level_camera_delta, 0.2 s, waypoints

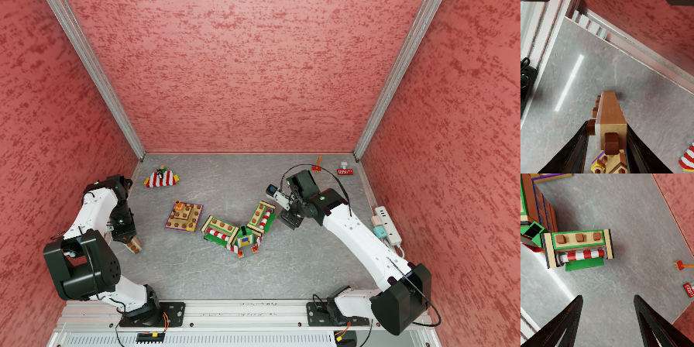R 103 699 406, -26 87 42, 53 -24 81, 68. L -466 777 345, -21 97 -15, -49 3 87, 43. Camera 893, 1 77 63, 100 -1 0

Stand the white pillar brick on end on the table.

R500500500500500500501 L499502504501500501487
